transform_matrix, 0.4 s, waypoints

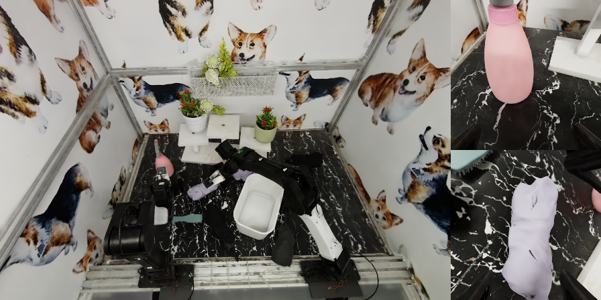R 358 129 83, -2 58 -82, 73 56 38, 69. L 379 343 78, 90 16 -41, 19 -98 1, 90. Camera -125 72 885, 64 0 -76, -3 -100 -2
right matrix: -0.681 0.732 -0.016 0.358 0.591 0.562 0.578 0.129 0.433 0.384 -0.816 0.083; gripper: 0.069
left matrix: 0.405 0.187 0.895 0.379 0.090 -0.982 0.165 0.343 0.910 0.014 -0.415 0.078; gripper: 0.090

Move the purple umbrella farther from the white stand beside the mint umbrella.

right matrix: -0.665 0.747 0.005 0.358 0.613 0.541 0.576 0.175 0.428 0.385 -0.818 0.026; gripper: 0.068
